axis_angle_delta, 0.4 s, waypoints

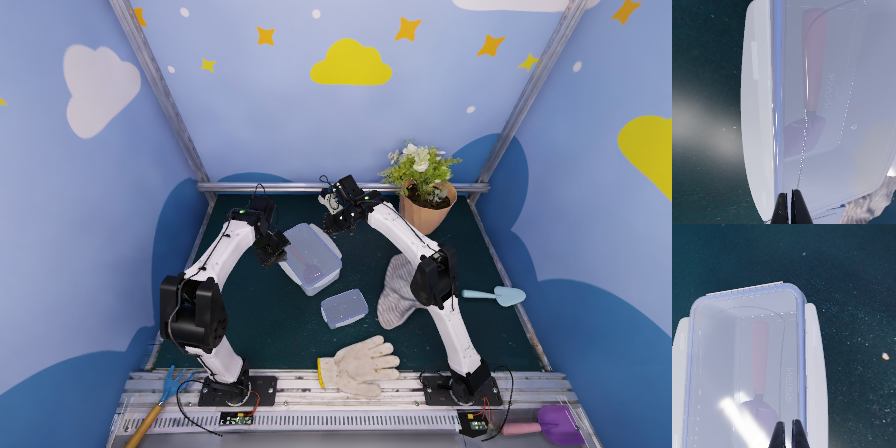R 446 73 156, 24 55 -80, 57 -75 -34, 0. L 342 203 139, 17 -29 -94, 58 -74 33, 0. Camera -124 52 876, 64 -1 -77, 0 -100 1

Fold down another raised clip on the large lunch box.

right position: -0.8 0.0 -2.5; rotation: -0.31 0.92 0.25 4.2
left position: 0.1 0.4 -0.2; rotation: 0.90 -0.29 0.33 2.1
